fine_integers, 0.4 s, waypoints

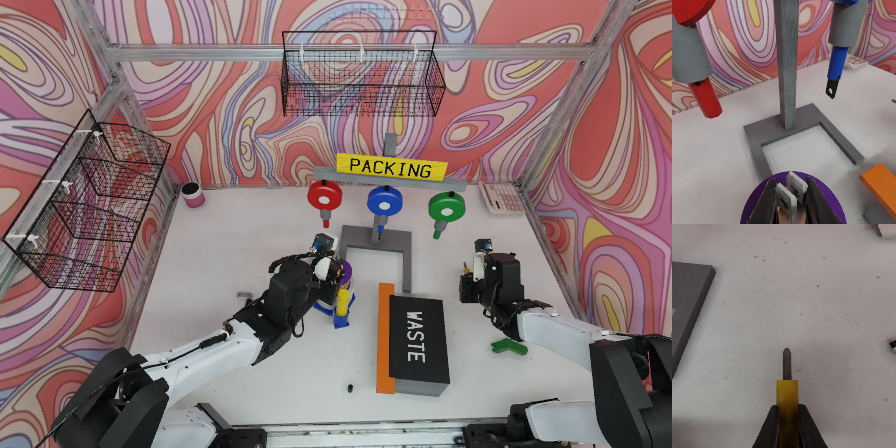R 349 -276 77, 75 -1 -66, 0 -100 1, 13. L 325 59 197, 80 -51 -31, -53 -85 0, 19. Camera -114 67 872, 63 -1 -78, -2 -100 0
34930,-27614,7661,28560,13,12888,1321,32504,5926,19726,22143,-6349,16102,1858

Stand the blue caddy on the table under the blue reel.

34919,-27596,7678,28561,24,12884,0,34775,1594,22352,19423,-7823,16159,12
